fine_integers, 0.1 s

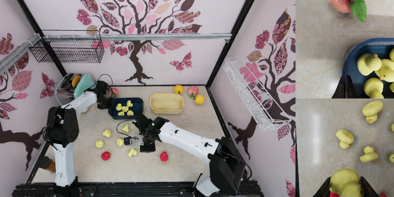R 195 -34 106, 3 26 -96, 100 8 5, 49. L 501 205 51, 34 -10 -93, 2 -99 12, 6. Camera -64 -53 796, 65 -1 -76, -2 -100 0
19500,-3394,10553,-19978,-21891,-3227,4937,50129,20508,5073,29842,609,5246,574

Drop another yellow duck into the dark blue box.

23450,-3100,11611,-21489,-20482,-3722,695,50129,20511,5073,29857,616,5229,12
